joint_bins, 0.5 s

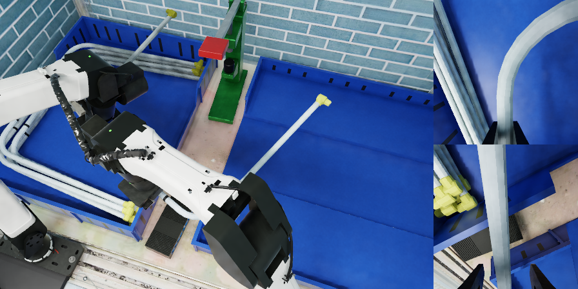R joints 68 119 109 -80 10 4, 176 56 136, 15 -7 -99, 89 -43 16, 45. L joints -24 96 76 -80 -19 -90, 259 250 134, -2 36 -93, 90 -39 -18, 13. Camera -63 -160 800, 50 17 -85, 29 -96 -1

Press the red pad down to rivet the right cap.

114 91 117 133 114 167 123 161 140 156 95 121 156 0
